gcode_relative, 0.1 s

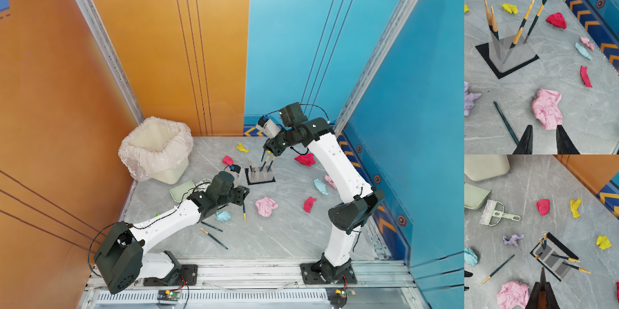R 399 -77 298, 42 45 -79, 76 -65 4, 6. L 274 11 170, 51 -65 -56, -51 -76 41, 24. Camera -121 64 867, 65 0 -76, -1 -100 -1

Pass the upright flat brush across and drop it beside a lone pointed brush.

T1 G91 G1 X12.7 Y-9.5 Z-5.2 A0.3 B-0.8 C-1.5 S0.0
T2 G91 G1 X-0.2 Y-2.1 Z-11.4 A5.6 B4.3 C4.8 S24.2
